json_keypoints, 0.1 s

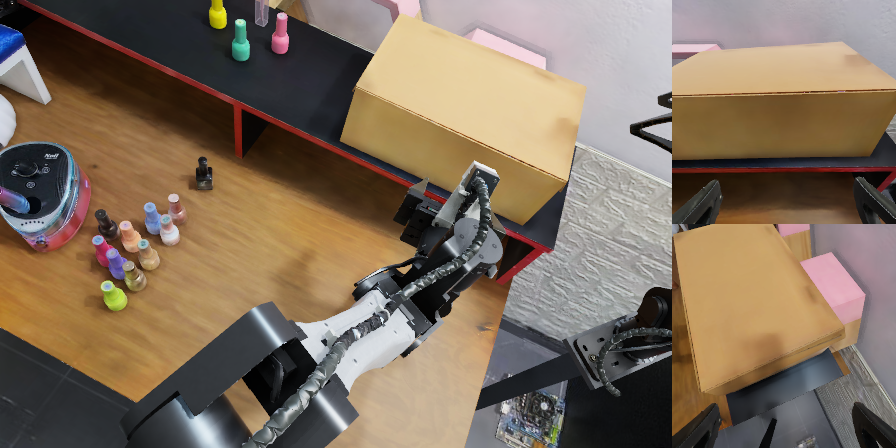R 262 -407 392, 68 29 -68, 39 -92 -1, 92. L 258 -120 287, 70 -68 -22, -70 -72 -1, 93. Camera 17 247 815, 41 -31 -86, -35 -92 17
{"right": {"points": [180.6, -441.9, 473.0, 239.8, -354.9, 392.6, 283.4, -458.1, 391.1]}, "left": {"points": [173.8, -39.0, 313.9, 218.9, -160.5, 286.3, 297.3, -79.5, 287.8]}}

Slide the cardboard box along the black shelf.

{"done": true}
